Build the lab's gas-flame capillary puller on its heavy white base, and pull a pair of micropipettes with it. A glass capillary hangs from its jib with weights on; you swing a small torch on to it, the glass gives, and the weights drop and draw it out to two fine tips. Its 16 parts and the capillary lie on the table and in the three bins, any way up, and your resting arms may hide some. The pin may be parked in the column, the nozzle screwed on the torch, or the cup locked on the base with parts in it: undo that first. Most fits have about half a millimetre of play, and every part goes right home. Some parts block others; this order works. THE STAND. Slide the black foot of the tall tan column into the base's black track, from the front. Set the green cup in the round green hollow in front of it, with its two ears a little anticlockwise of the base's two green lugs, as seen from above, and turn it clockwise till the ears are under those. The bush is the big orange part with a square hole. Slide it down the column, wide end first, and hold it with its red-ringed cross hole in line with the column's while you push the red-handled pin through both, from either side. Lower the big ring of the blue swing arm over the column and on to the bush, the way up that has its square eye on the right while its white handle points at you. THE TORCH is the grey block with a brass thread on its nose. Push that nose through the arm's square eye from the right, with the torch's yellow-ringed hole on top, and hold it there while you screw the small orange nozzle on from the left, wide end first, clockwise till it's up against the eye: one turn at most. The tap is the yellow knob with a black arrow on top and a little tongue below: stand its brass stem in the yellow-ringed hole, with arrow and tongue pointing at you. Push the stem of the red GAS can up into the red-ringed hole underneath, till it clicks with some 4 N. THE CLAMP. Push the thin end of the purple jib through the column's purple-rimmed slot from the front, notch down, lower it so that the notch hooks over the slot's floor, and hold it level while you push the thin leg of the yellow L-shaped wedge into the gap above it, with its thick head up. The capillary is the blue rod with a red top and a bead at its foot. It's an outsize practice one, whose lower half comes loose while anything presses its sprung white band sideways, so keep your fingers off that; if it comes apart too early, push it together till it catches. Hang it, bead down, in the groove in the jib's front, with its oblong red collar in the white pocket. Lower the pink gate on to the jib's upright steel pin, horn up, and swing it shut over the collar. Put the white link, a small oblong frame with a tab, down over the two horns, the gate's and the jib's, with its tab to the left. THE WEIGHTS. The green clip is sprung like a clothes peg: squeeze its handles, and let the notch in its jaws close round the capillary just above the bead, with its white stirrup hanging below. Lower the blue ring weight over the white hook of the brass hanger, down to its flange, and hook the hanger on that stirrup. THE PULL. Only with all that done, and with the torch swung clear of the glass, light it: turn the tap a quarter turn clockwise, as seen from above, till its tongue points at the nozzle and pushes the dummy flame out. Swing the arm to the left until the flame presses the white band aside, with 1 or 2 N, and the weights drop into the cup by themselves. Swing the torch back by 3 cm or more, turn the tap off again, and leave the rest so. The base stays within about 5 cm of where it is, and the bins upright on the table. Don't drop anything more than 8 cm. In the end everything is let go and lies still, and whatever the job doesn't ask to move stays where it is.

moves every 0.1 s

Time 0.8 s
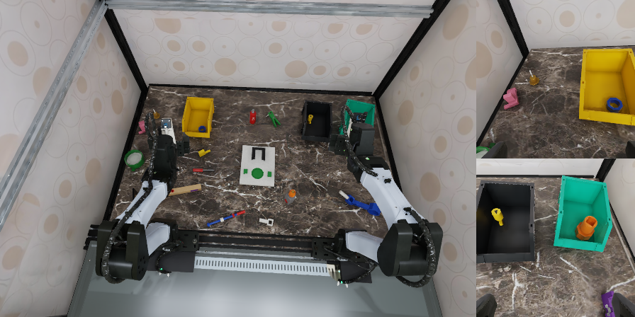C562 R594700371523564573597488481094 L434701378485541590599513510095

R494451471478496507500 L504472479471504495500
R493450470478496507500 L505467476471505495500
R490454466477496507500 L504463473470504494500
R487460461476497507500 L504463472469504494500
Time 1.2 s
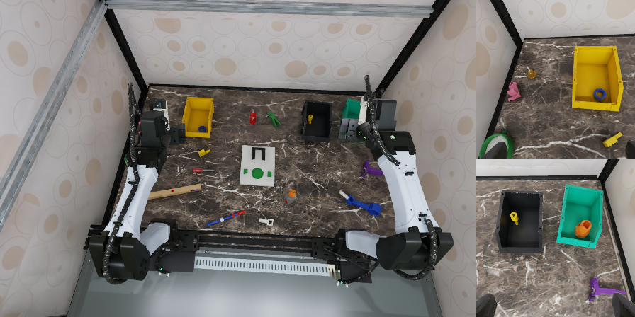C562 R593677368516573566599491486094 L435683376491559581599510503095

R480470449474497508500 L509469466468503494500
R474476439473497508500 L514475460469503494500
R468475444478496507500 L521482451468503495500
R465470453484495507500 L525484447468503495500
